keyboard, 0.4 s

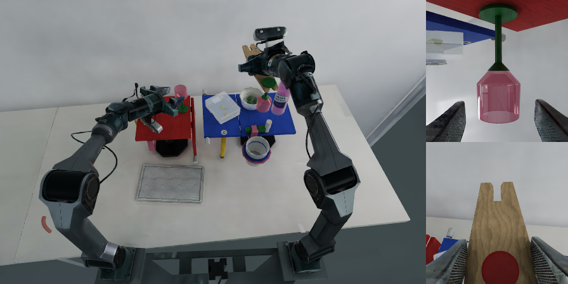R 143 496 611, -20 56 80, 97 0 24, 58. L -128 636 602, 62 34 71, -75 1 66, 63. Camera 916, 1 84 54, 100 -1 0

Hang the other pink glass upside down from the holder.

R> x12 L> d12 f8 w15
